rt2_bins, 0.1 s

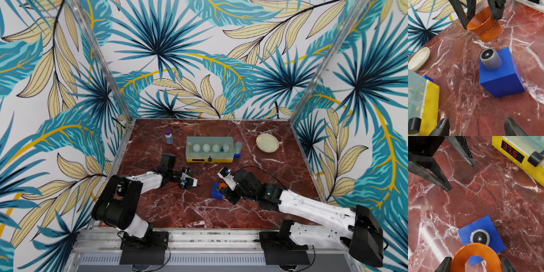R 192 -45 133, 41 55 -73, 75 -66 -7, 45. L 245 70 99, 1 -94 -35, -83 19 -52, 52. Camera -106 55 889, 62 -1 -78, 0 -100 1

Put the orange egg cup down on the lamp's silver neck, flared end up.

0 129 128 126 128 128 128 146 128 128 128 128 128 128 112
